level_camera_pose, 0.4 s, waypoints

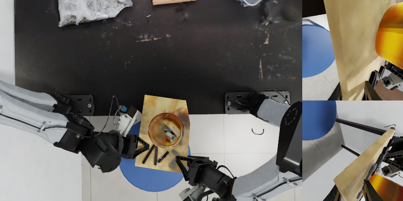R 56 828 -173, -70 63 34, -65 -76 8, 35. L -67 830 -133, 71 69 -16, 68 -72 -11, 34. Camera 874, -5 100 1, 100 5 0
R514707207430563534435424508035 L483707217571569484568428489034

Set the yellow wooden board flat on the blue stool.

R507711181437564543437425521024 L479712197565569469566428477024
